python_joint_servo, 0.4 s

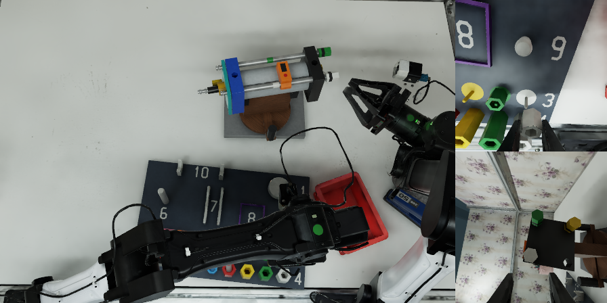R joints -17 111 40 81 -73 97, 402 -265 182, 57 82 7, 8 3 -100, 35. L joints -76 137 122 -74 1 -81, 110 -150 58, 0 -2 -100, 9 -100 2, 20. Camera -23 -23 990, 34 0 -94, 1 -100 1
right.servo_j([-0.299, 1.942, 0.692, 1.416, -1.266, 1.693])
right.gripper.move(0.035)
left.servo_j([-1.323, 2.387, 2.128, -1.298, 0.016, -1.415])
left.gripper.move(0.020)

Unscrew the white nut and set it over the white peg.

right.gripper.move(0.036)
left.servo_j([-1.324, 2.390, 2.128, -1.313, 0.010, -1.414])
left.gripper.move(0.000)
